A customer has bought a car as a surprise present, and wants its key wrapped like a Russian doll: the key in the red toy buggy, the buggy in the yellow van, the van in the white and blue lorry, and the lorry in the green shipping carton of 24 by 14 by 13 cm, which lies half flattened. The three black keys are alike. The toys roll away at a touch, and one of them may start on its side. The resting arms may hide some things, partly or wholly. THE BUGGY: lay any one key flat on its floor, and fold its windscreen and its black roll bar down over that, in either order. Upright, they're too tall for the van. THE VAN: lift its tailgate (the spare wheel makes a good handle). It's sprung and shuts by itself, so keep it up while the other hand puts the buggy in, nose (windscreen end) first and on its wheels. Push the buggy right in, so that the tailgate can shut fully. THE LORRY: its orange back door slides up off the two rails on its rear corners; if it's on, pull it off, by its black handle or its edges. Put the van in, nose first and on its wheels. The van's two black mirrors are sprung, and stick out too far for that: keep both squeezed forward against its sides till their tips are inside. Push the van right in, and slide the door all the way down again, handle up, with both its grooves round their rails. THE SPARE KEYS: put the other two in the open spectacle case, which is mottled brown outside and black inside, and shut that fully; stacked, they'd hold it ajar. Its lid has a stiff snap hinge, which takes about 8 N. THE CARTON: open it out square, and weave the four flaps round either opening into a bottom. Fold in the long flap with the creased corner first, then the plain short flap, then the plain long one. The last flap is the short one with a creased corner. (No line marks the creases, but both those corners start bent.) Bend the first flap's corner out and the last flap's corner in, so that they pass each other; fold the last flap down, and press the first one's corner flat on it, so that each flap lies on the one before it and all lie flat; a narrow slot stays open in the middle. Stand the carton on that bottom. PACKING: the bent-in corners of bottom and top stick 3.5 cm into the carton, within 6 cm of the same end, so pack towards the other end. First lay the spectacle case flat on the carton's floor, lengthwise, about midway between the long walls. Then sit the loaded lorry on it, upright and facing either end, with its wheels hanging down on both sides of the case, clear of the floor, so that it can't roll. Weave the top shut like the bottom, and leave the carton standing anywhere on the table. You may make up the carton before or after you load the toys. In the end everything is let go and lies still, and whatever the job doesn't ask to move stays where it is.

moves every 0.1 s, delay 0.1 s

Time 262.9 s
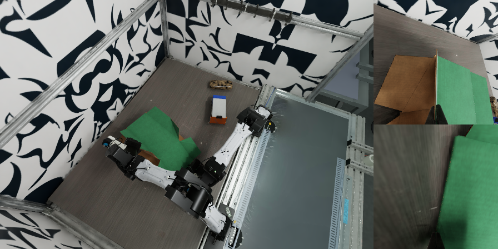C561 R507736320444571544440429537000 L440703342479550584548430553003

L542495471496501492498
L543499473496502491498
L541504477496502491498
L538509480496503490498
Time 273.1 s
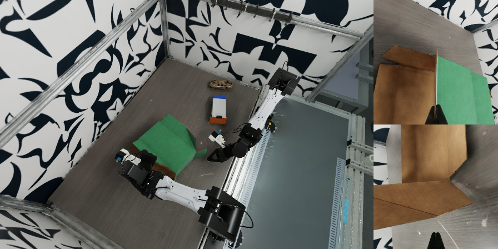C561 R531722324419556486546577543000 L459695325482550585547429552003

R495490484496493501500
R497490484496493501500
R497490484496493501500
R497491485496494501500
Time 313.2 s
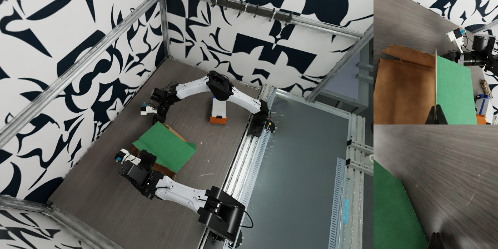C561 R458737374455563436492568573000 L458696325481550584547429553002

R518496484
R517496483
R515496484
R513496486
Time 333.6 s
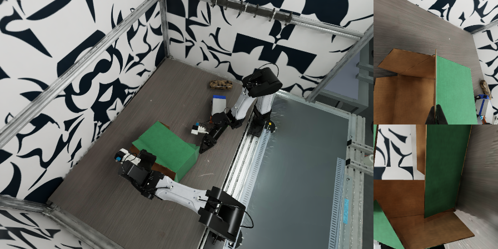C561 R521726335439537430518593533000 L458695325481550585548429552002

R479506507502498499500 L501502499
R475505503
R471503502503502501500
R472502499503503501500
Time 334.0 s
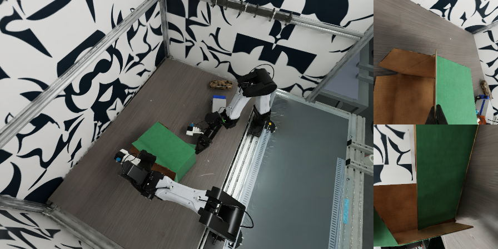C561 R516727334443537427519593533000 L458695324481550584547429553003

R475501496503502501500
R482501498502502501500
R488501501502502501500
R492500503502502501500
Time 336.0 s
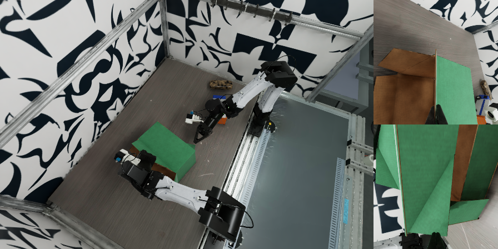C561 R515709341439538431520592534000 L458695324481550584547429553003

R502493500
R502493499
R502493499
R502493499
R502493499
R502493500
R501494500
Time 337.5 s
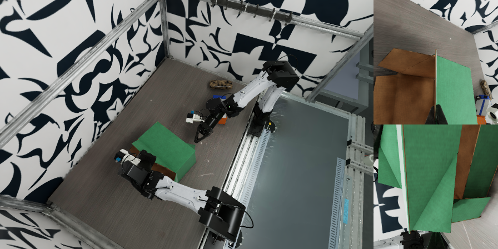C561 R515708341439538431520592534000 L458695324481550584547429553003

R496511493
R494515492
R493515491
R492513490
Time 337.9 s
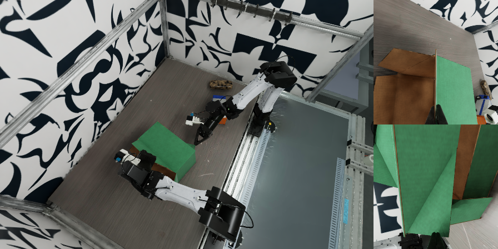C561 R515711338439539430520592534000 L458695324481550584547429553003

R491511490
R489509489
R488509489
R487507489
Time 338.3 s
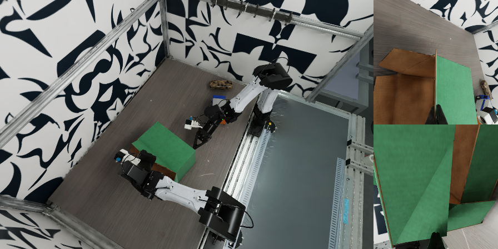C561 R514714335440539430520592534000 L458695324481550584547429553003

R486507490
R489505494
R492505497
R493504498
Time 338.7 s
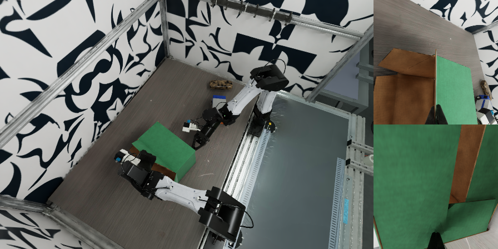C561 R512715332440539430520592534000 L458695324481550584547429553003

R493504498
R504501505
R514500513
R514500512
R519498514
R518498514
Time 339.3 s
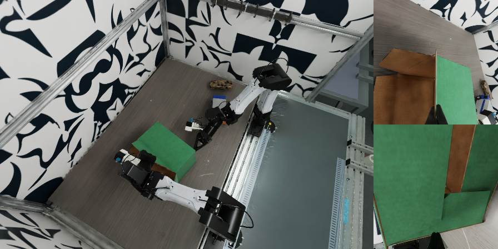C561 R515714333440539430520592534000 L458695324481550584547429553003

R521501516
R516502512
R514504509
R514507509
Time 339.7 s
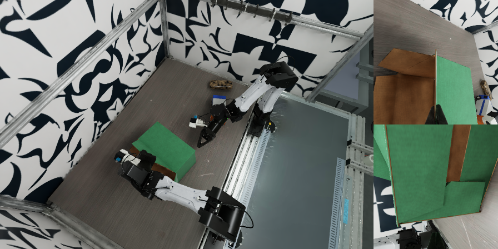C561 R519711336438537431518593533000 L458695324481550584547429553003

R516508509
R515507509
R511507507
R511508507
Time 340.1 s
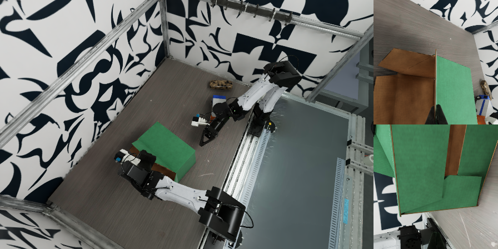C561 R522711338438536431518593532000 L458695324481550584547429553003

R512509507
R514509508
R511508507
R508509506
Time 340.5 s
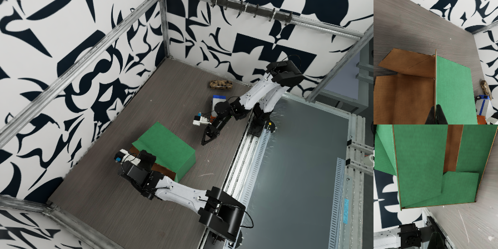C561 R524710339438536431518593532000 L458695324481550584547429553002

R507510504
R507510504
R506510504
R506509503
R506509504
R506509504
R506509503
R506509504
R506509504
R506509504
R506509504
R506509503
R504507503
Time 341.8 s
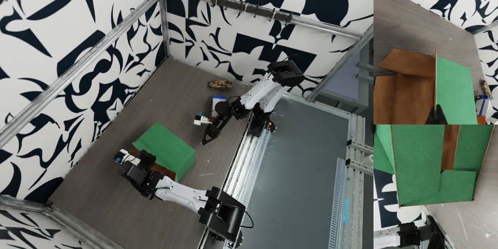C561 R525711340438537431519593533000 L458695324481550584547429553002

R502503501
R501502501
R501502501
R501502501
R501502501
R501502501
R501502501
R501502500
R501502500
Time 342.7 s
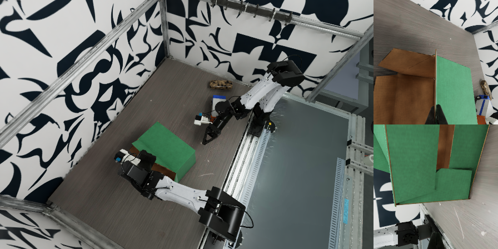C561 R526712340439538431519592534000 L458695324481550584547429553002

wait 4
R504497508508500502500
R507492516515500505500
R510489526521501507500
R510491532525502507500
R513498539527503503500 L502487502499501501498
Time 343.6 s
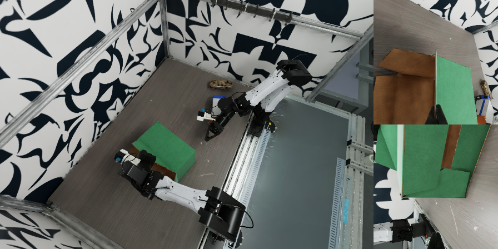C561 R529708345436541435512589544000 L458695324481550584547429553002

R514501543528504501500 L502475503497501503498
R511503533522503500500 L502474503497501503498
R513503533520503499500 L503467504498500502498
R514504536520503498500 L503462504499498503498
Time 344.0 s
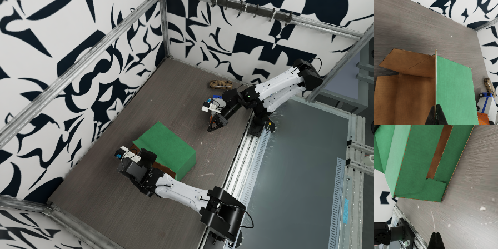C561 R533707356432551448510577563000 L459693325482554582550433555002

R513499538519504499500 L503459504500498503498
R513496539519503499500 L508459509501497504498
R515497540518503498500 L512459513501496505498
R518499542518503497500 L516460517502494505498
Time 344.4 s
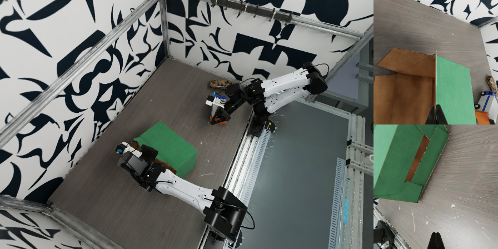C561 R537707368430559460513565574000 L461690327481558579551437559002

R519499543518503496514 L517461519502493504498
R520499542518502495507 L515463519502492504498
R519499542517501494500 L513464518502491504498
R515499528512500495500 L507467513504491503498
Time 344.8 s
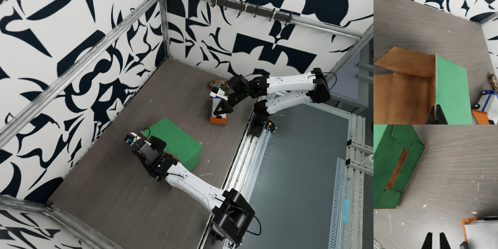C561 R542707383429566476520552583007 L468686334478561576554443562002

R515498527511499495506 L508466512504491502498
R515498529511498495506 L509465514504490502498
R516496538512500495500 L513464518504490503498
R512495527509499496500 L509465514505492503498
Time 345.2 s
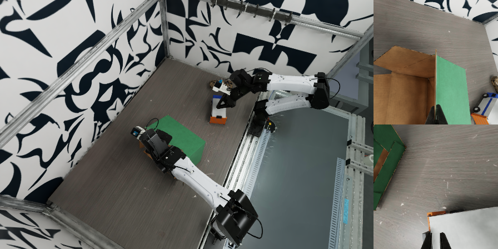C561 R546708392432572485525542587009 L472684338475563573554446565002

R512497524509497495526 L509466512505491502498
R513498527508496494526 L509466512504490502498
R514498536509498493514 L513464517504490502498
R510497527507498495500 L509466514506491502498
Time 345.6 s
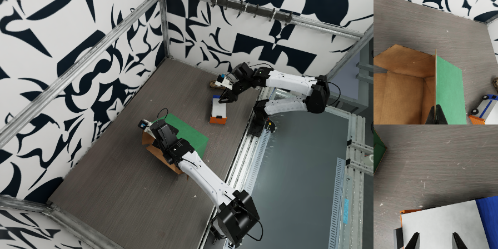C561 R551708405436577496530530591035 L479682344471566569554451569002

R511498524507496495520 L506467514506490502498
R514498527507496494520 L505469515505490502498
R517498536508497493510 L508466520505489503498
R512497526506497495500 L506468518507491502498
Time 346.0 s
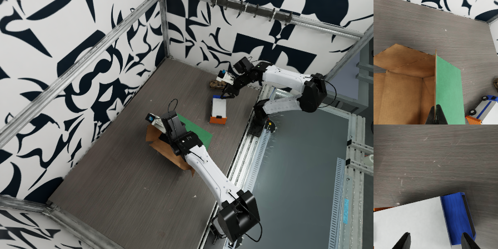C561 R556709416441581502533521592054 L484679349467567566554456572002

R512499524505495494519 L506469516506491501498
R514500528505495493519 L505470515505489501498
R518502536506496492510 L508468520505489502498
R514501527505496493500 L508470517507491502498
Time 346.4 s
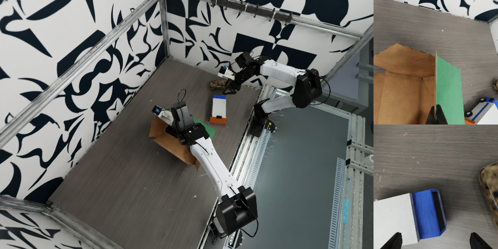C561 R560710426446584506533514593072 L489676354463568563553460574002

R514502526505494492518 L501475508508491500498
R514503530504493491518 L493478501508491499498
R517505537504493490510 L490477501509492499498
R514504528503495492500 L491476502509493499498
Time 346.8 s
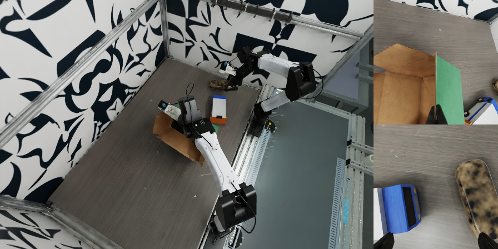C561 R565712436452587509531507595090 L493675357461569561553462576002

R513506525502491492500 L492475503510494499498
R513507524502490491500 L492475504510494499498
R513509526501490491500 L492475504510494499498
R513509522501491491500 L492475504510494499498
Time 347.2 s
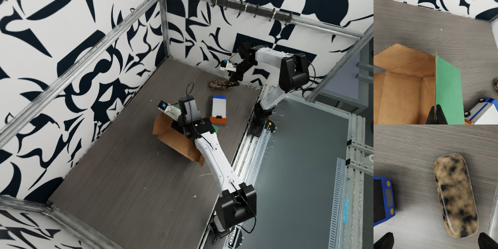C561 R569714446458590509524502597090 L492675357461569561553462576002

R508505513500493494500 L492475504510494499498
R507505510499492495500 L492475504510494499498
R506505507498492495500 L492474505510494499498
R506507507498493495500 L492477504509495499498
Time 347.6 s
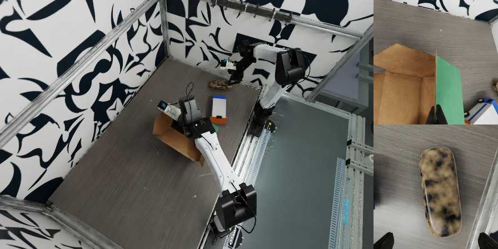C561 R571716452462592508516498599090 L492674357460568562552461576002

R506507505497493495500 L494484502507496500498
R505504502497495496500 L495491501505497500498
R505504503497496496500 L496492501505497500498
R505504503497496496500 L496492501505498500498
